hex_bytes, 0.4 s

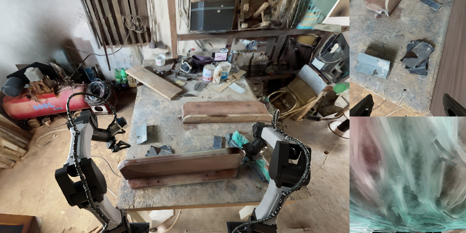R 372 831 411, -19 98 -9, 43 0 -90, 46. L -258 657 444, 64 70 31, 45 -1 -90, 92. Camera 872, -2 75 67, 100 2 0

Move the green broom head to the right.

7FB8077D87F17FF7F8FED800800800800800800000
